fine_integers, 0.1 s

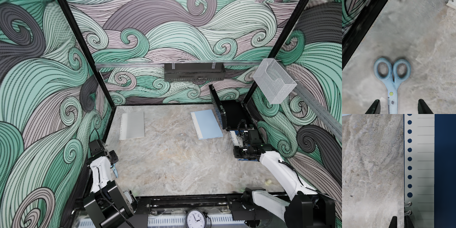R 243 -305 103, 35 1 -94, -8 -100 -4, 7. L 225 454 88, 37 21 -91, 55 -84 3, 40. Camera -103 95 889, 64 -1 -76, -2 -100 -1
24255,-30543,10269,-30668,1376,-5587,674,22513,45350,8761,-28471,-8569,-6444,4006

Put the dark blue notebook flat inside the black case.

25598,-32325,11639,-30153,-286,-6388,0,20202,44836,6405,-28479,-8918,-5233,3988
